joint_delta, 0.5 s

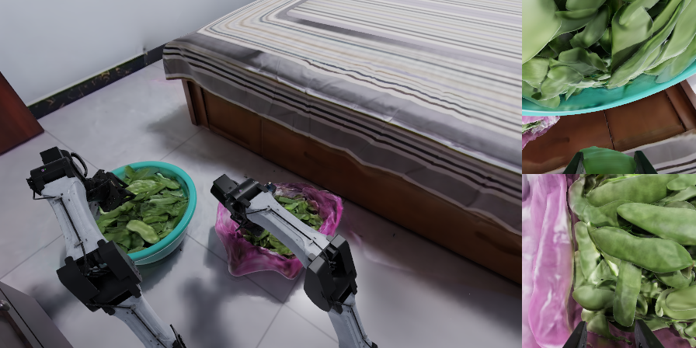R joints 45 121 118 -78 21 78, 350 41 169, 35 -15 -92, -55 -83 -8, 38. L joints 39 112 122 -81 35 -97, 387 416 270, 56 -29 -77, 69 67 25, 38. Camera -88 12 890, 67 2 -75, 2 -100 0

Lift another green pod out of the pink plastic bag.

R484535540435469589499 L525546577450453438498
